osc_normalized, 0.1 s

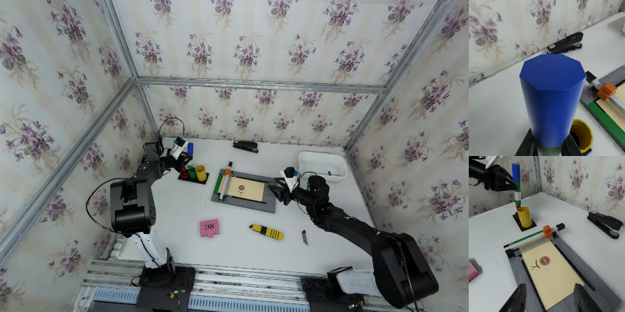R 337 -81 185, 57 77 -28, 79 -61 -6, 43. L 473 308 162, 70 -57 -43, -63 -78 0, 24. Camera -127 58 889, 65 4 -76, 7 -100 1

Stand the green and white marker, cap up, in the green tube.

[0.000, 0.000, 0.000, 0.000, 0.000, 0.000, 0.06, 0.002, 0.001, -0.005, 0.000, 0.000, 0.000, 0.64]
